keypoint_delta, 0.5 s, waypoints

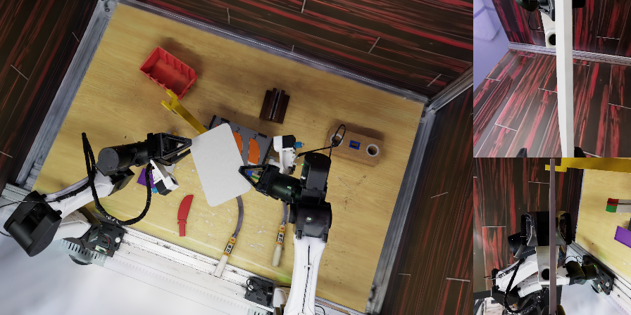R 19 1078 200, -84 33 42, 35 94 -4, 4. L -117 1120 273, 94 -33 8, 34 94 -2, 30. Camera 1469, 0 98 21, 100 0 0

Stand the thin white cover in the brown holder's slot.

R499496498502500503499491504 L471512496503506500500497501
